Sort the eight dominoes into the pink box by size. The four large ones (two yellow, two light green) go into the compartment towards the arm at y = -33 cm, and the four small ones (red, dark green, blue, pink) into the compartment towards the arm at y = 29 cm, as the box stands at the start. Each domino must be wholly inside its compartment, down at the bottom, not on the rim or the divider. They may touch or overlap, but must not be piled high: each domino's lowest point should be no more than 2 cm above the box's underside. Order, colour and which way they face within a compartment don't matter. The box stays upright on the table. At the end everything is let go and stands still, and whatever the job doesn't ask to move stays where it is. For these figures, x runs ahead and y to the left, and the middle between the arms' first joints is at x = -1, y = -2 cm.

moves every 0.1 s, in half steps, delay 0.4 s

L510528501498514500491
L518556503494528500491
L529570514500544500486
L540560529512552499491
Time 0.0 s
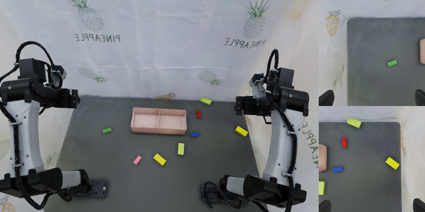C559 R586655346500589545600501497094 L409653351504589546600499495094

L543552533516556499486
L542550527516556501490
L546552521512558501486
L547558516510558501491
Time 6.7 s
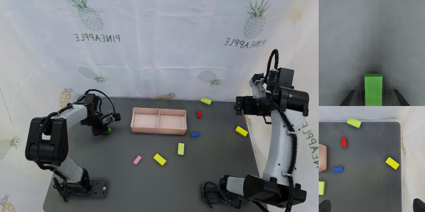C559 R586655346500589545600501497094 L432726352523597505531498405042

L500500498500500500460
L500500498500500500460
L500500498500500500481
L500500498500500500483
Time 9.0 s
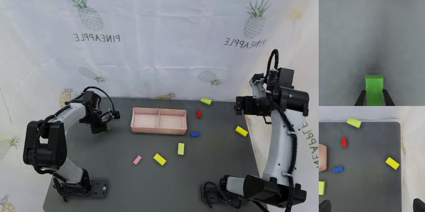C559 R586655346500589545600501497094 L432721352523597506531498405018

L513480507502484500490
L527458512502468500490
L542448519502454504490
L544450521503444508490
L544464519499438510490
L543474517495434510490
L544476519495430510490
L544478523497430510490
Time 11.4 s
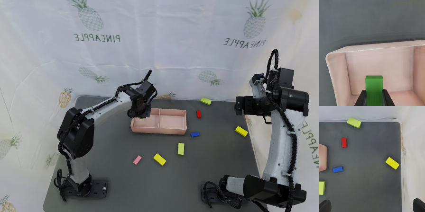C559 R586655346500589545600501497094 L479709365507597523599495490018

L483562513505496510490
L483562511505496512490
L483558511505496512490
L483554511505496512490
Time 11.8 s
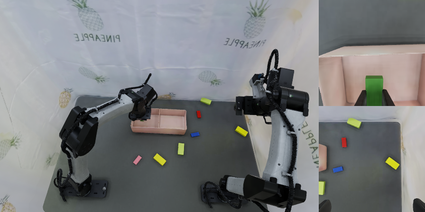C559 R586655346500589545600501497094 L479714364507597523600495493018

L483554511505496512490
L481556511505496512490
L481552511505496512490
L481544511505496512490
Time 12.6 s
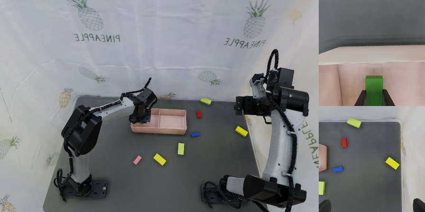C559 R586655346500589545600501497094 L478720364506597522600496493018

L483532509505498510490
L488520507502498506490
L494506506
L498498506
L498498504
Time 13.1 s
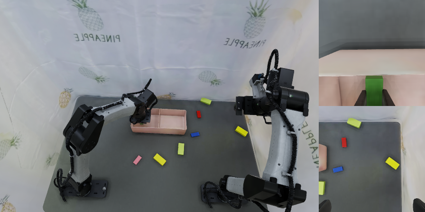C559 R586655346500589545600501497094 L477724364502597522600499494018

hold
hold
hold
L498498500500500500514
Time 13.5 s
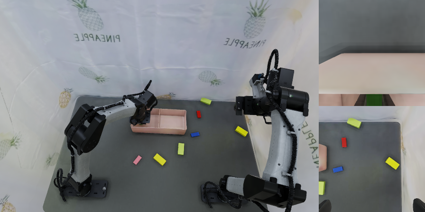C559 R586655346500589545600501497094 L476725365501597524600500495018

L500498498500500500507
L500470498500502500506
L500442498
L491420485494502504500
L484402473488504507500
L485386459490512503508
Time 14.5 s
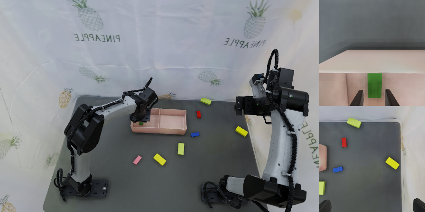C559 R586655346500589545600501497094 L475718364498598520600503494028

L504472387494536496500
L496490388490532499500
L492492390490530499500
L496486396492530497500
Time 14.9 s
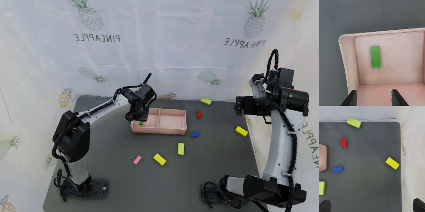C559 R586655346500589545600501497094 L476703356503597525599501483040

L500482396494532494500
L506490397495532492500
L510500397495532490500
L511516405495532488500
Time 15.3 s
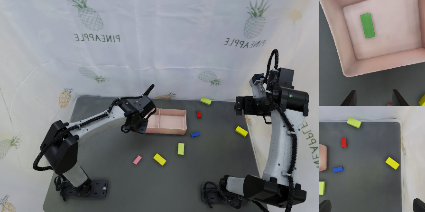C559 R586655346500589545600501497094 L474705342503598521596503471040

L514528415495530488500
L511536435495526488500
L510534451495524490500
L509526463495520490500
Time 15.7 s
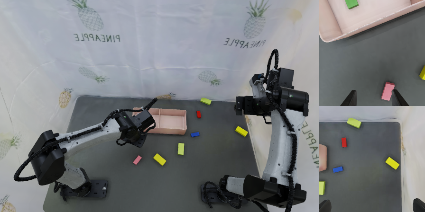C559 R586655346500589545600501497094 L474707327505598519590504457040

L514508475497516488500
L516506477497516488500
L514506479497514490500
L510508475497514490500
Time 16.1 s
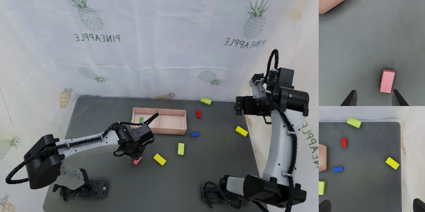C559 R586655346500589545600501497094 L472715319504599516586504449040

L510508477495514492500
L510508479495514492500
L510506479495512492500
L508510477495512492500
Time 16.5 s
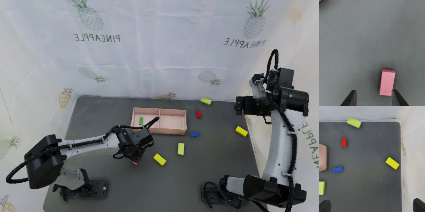C559 R586655346500589545600501497094 L472718317505599516584504446040

L508510477494512494500
L511504481494512494500
L513498483495510492500
L511498483496510494500
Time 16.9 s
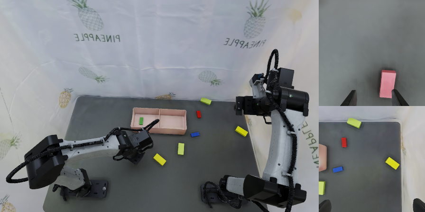C559 R586655346500589545600501497094 L471720316505599516583504444040

L509498481494510494500
L509498483494508494500
L509498483494508494500
L507498485496508494500
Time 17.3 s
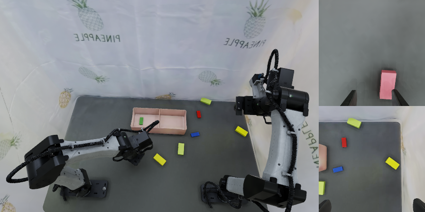C559 R586655346500589545600501497094 L471721316506599516582504443040

L505498490498506496500
L504496494
L504492500
L502492502
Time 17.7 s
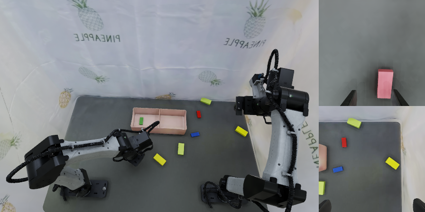C559 R586655346500589545600501497094 L472721315507599513581502441040

L500494502
hold
hold
hold
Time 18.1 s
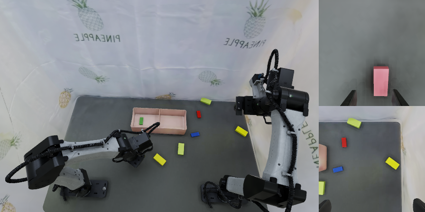C559 R586655346500589545600501497094 L472721314509599513580501440040

hold
L506504498
L512508493
L512516495
L510522497
L504528502498494502500
L500534500498494504500
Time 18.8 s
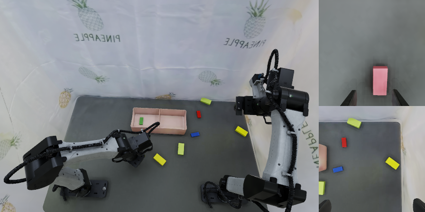C559 R586655346500589545600501497094 L473721313509599513579500439040

L500534498498494504500
L500534498498494504500
L500526500498494504500
L500522500498494504500
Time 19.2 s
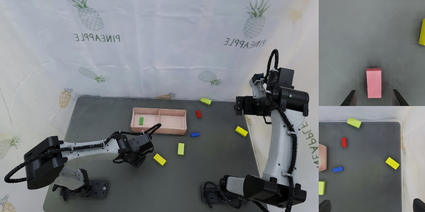C559 R586655346500589545600501497094 L474722313511599513578500438040

L498516500498494504500
L498516500498494504500
L496516500498494504500
L496516500498494504500
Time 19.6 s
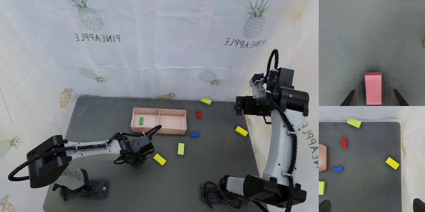C559 R586655346500589545600501497094 L475724313511599513578500438040

L496514498498494504500
L496508498
L498504500
hold
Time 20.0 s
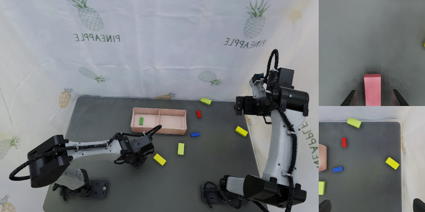C559 R586655346500589545600501497094 L475725313510599513579500439040

hold
L498500500500500500460
L498500500500500500460
L500500500500500500481
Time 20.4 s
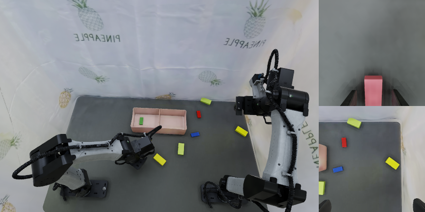C559 R586655346500589545600501497094 L474726313509599512580500440040

L500500500500500500483
L500500500500500500483
L500500500500500500483
L500478500
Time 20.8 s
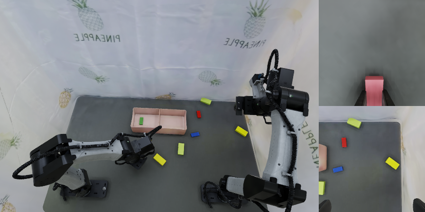C559 R586655346500589545600501497094 L474727313509599512580500440018

L500456500
L500456500
L504458502
L504466502
L502472502
L504472504
L506472504
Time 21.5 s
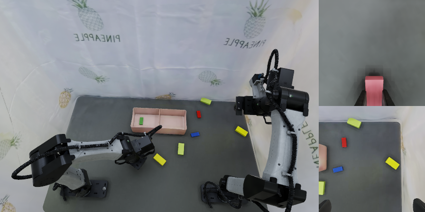C559 R586655346500589545600501497094 L474725312508599512580500440018

L506474504
L504484502
L500494500
hold
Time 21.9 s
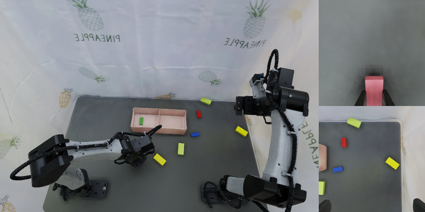C559 R586655346500589545600501497094 L474723312508599512580500440018

hold
hold
hold
L502478532500490500490
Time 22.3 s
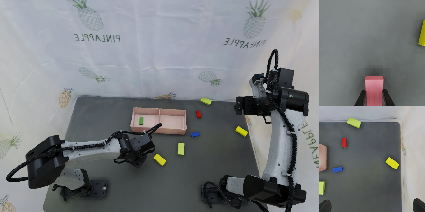C559 R586655346500589545600501497094 L474721313509599512580500440018

L505454562500478500490
L494438579496470504490
L472442578491464515490
L465466565487468519490
L470480556487472517490
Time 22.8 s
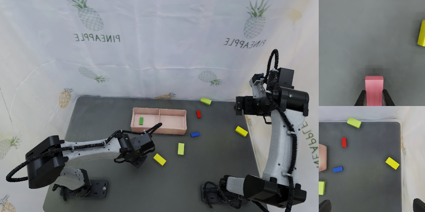C559 R586655346500589545600501497094 L476717316511598514582499443018

L478492560491474513490
L487494565493474511490
L492500575495474508490
L494504579496474506490
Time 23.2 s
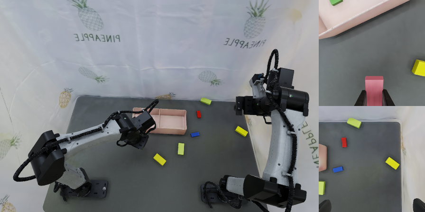C559 R586655346500589545600501497094 L476705330508598515591499459018

L494512581496474506490
L496518581498474504490
L500526582500476502490
L502534584502476502490
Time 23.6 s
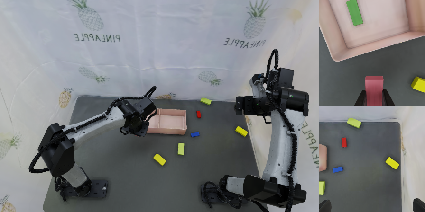C559 R586655346500589545600501497094 L477701342506599516596499471018

L504550580504476500490
L506562580504474500490
L498576558502480502490
L499578546502486502490
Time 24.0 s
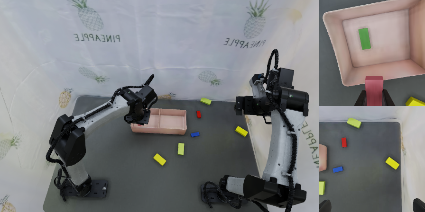C559 R586655346500589545600501497094 L478701354505598517598498482018

L494572533502490502490
L492560523502494504490
L487564513498494506490
L485566509498494506490
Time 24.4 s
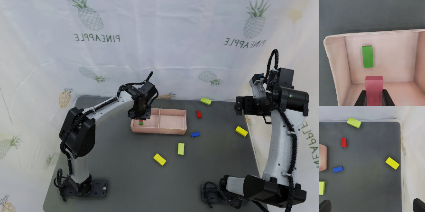C559 R586655346500589545600501497094 L479709361504599516600497491018

L484568507497496508490
L482568505497496508490
L484564507497496508490
L482562505499496508490
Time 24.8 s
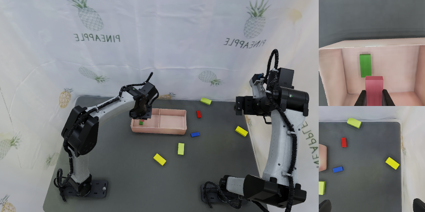C559 R586655346500589545600501497094 L479712363505598517600496492018

L482560505499496508490
L480560503497496508490
L482554505499496508490
L482548505498496506490
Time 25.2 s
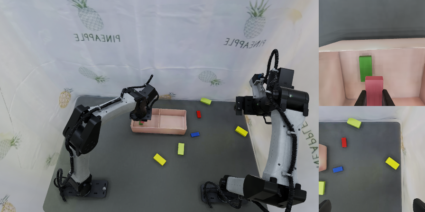C559 R586655346500589545600501497094 L479715362504599516600497492018

L482544505498496506490
L482542505498496506490
L482542505498496506490
L482542505499496508490
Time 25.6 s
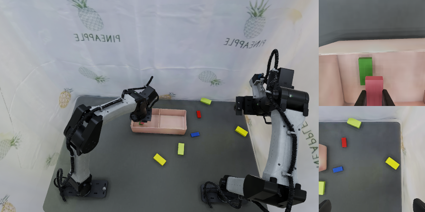C559 R586655346500589545600501497094 L479718362504599516600497492018

L484536505499496508490
L490522505
L496508504
hold
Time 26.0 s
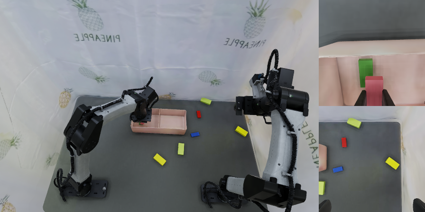C559 R586655346500589545600501497094 L478720362503599516600498493018

hold
hold
hold
hold
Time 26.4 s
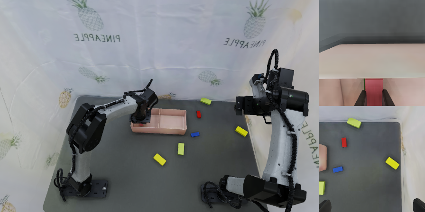C559 R586655346500589545600501497094 L477723363500599516600500494018

R506526504494490500491 L498500496498500500514
R515554507488478499491 L498500498498500500508
R519576517484468499486 L498470498498500500506
R520582531486462499491 L498440496
R521578537490458497487 L489414489496500504500
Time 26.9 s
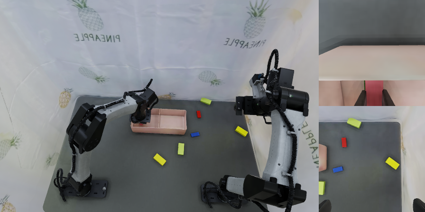C559 R586655346500590544600501498090 L477723363500599516600501494018

R520576533492458495491 L480394479494500506500
R514550525496468496495 L480410477496500506500
R512544521496470496491 L472400478500500504508
R511546517496472496491 L471390484508500499508
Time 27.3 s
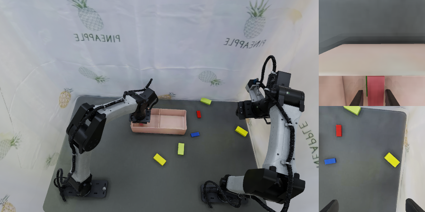C559 R590668348496594533599500511073 L476720363499599515600502494026

R513554513492472497495 L471380492512502497505
R515560511488474497491 L459376493516502495509
R517558513488474495491 L447380492518504495509
R519560511487474493495 L437388487516504495505
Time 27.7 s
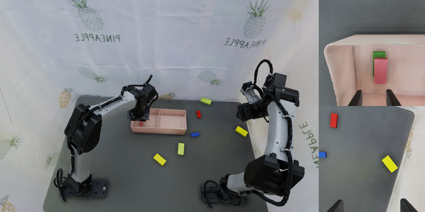C559 R593676350495596529597497525060 L474712361496599512600505495032

R516544505492480495500 L451416486512506497500
R520550504489480493500 L444432476508508499509
R527558506487476491500 L435442469506510502509
R524560504485478491500 L435446467504510502505
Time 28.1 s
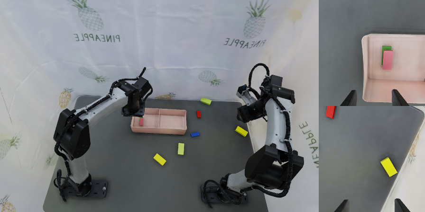C559 R594684352493597522593498537052 L468697362499598520600501498041

R524562504485476489500 L431436467506510500510
R526560504485476489500 L433432467508512497510
R526560504485476487500 L427434461506512498505
R526564502483474489500 L427434459506512498509
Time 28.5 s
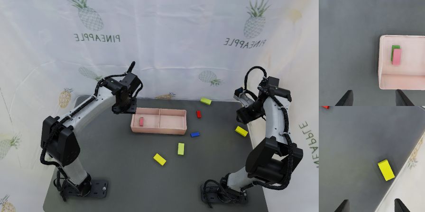C559 R596691353494598517589498546052 L459690360499597524600501499049

R526564500483474489500 L431434457508514495509
R526562500483474489500 L435436457506514494505
R522548496487480491500 L457450461504516494500
R520550495485480491500 L459450463504516494509
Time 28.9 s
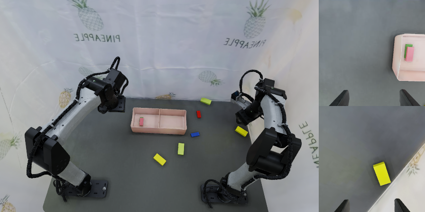C559 R599699355497599511583497556052 L447681359499596529600501500062

R518552493483478493500 L459444465507518491509
R519562491479476494500 L447432466511516489505
R513552489482480495500 L462436471511514491500
R515552487482480495500 L468430474515516491509
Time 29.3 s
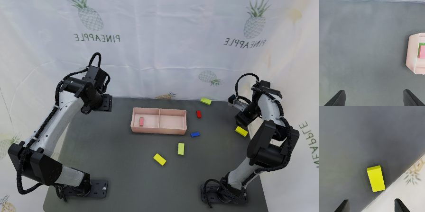C559 R602706357500600507577496564052 L436675356498595531600502500071

R515552489483478493500 L466426480518518493509
R517560489481478493500 L459422483519516493505
R513554487482482495500 L467426484520516495500
R509536485486488497500 L481432483520518495510
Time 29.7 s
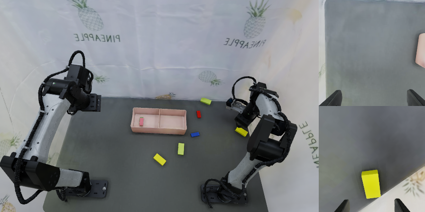C559 R604713357502600501570498571052 L425670353499594533600501501079

R505522484490492499500 L489440483518520495510
R503514484492494499500 L487442483516518495505
R501514482490496499500 L493442484518516495500
R501512482490496501500 L501444486516516495500
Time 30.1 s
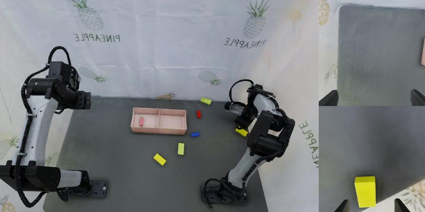C559 R606719358505600497564499577052 L416664353499593537600501502088

R499512480490498501500 L505450486516516495500
R499512482490498501500 L507452487516516495500
R499510484492500501500 L507456487516514495500
R499508488494500500500 L507454487516514495500
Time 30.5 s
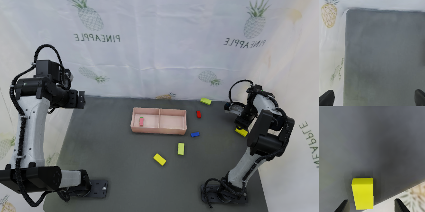C559 R607719358506600497563499578052 L410661352499592539600501501093

R497502490 L507452489516514495500
R497500492 L513454489516514495500
R498500494 L519460491514514495500
R498500494 L521464492512514495500
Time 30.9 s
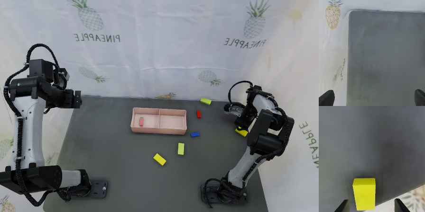C559 R607721357506600495562500578052 L408659352499592540600501500093

R498500494 L521464492514512495500
R498500496 L521464492514512495500
L522468494514512495500
L519470493512510495500
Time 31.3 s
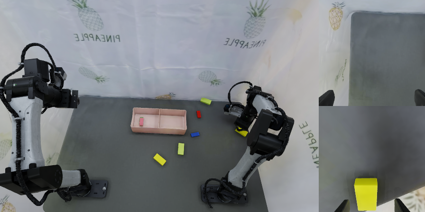C559 R607721356506600494562501578052 L406658351499591541600501500093

L514476493510508495500
L508486497504504498500
L504498500
L500504502
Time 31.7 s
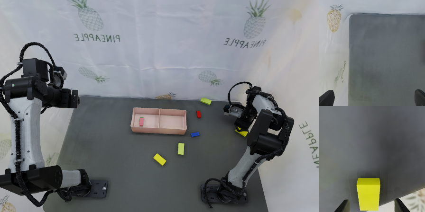C559 R606721356506600493562502578052 L408655351502590544600500497093

L498506502
L498506502
L498506502
L498506502
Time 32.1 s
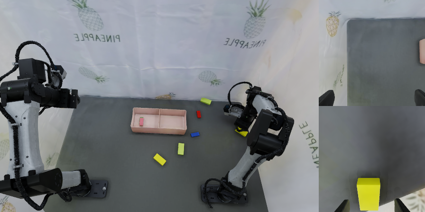C559 R606721356506600493562502578052 L409652350504588547600499494093

L498506502
L498506502
L498506502
L498506502
L498504502
L498504502
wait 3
R500508500
R498516498
